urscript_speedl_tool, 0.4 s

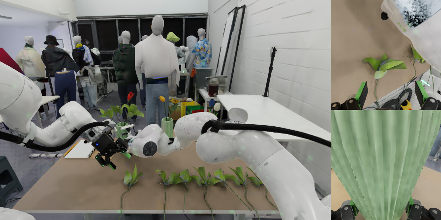R -264 562 982, -55 35 75, 81 0 59, 73. L -199 500 699, 61 79 -4, 79 -61 2, 83. Camera 606, 0 33 94, 100 1 0

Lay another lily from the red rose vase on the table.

speedl(in_tool([0.000, 0.000, 0.000, 0.00, 0.00, 0.00]), a=5) # right
rq_move(155) # right
speedl(in_tool([0.084, 0.075, -0.107, 0.27, 0.58, 0.20]), a=5) # left
rq_move(0) # left
